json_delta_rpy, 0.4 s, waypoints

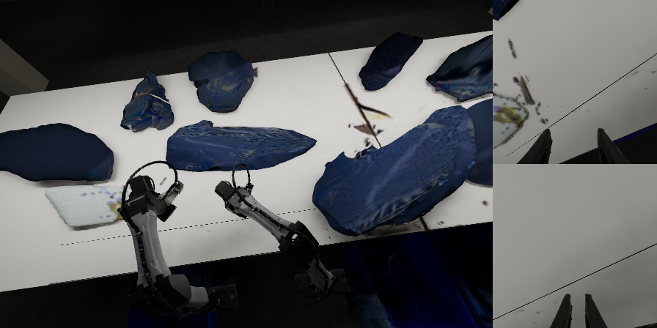R 337 73 78, 8 7 -99, -57 -81 -10, 15. L 358 354 201, 23 9 -97, -67 -71 -22, 46. Camera 119 14 967, 45 -1 -89, -13 -99 -6

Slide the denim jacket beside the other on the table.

{"right": {"position": {"x": -4.4, "y": -61.5, "z": 34.1}, "rotation": {"roll": -0.4, "pitch": -2.4, "yaw": 3.9}, "grip": 0.25}, "left": {"position": {"x": -0.1, "y": 0.0, "z": 0.0}, "grip": 0.51}}
